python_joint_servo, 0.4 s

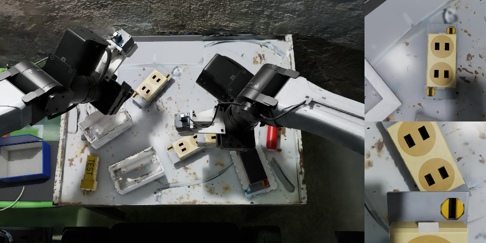R joints 53 113 85 -54 -9 -39, 225 -63 724, -4 22 -97, 100 4 -3, 39. L joints -37 94 65 -30 1 2, 322 152 768, 40 -32 -86, -63 -77 0, 58. Camera -1 -8 1504, 31 4 -95, 1 -100 -3
right.servo_j([0.919, 1.966, 1.485, -0.935, -0.158, -0.683])
right.gripper.move(0.039)
left.servo_j([-0.645, 1.635, 1.132, -0.526, 0.022, 0.026])
left.gripper.move(0.058)

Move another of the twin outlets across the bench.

right.servo_j([1.140, 1.934, 1.401, -0.832, -0.153, -0.642])
right.gripper.move(0.028)
left.servo_j([-0.646, 1.634, 1.128, -0.534, 0.023, 0.021])
left.gripper.move(0.059)
